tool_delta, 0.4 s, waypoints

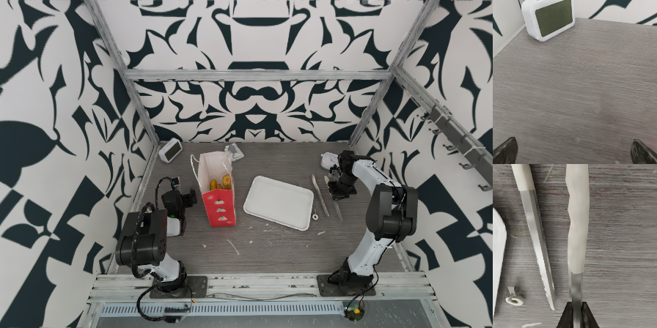R 403 812 464, 0 100 -2, 100 0 6, 7. L -292 821 501, -18 42 89, 98 0 20, 92. Camera 882, 1 78 63, 100 -1 0

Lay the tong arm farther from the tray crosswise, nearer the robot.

R455491500499501447493 L500500500
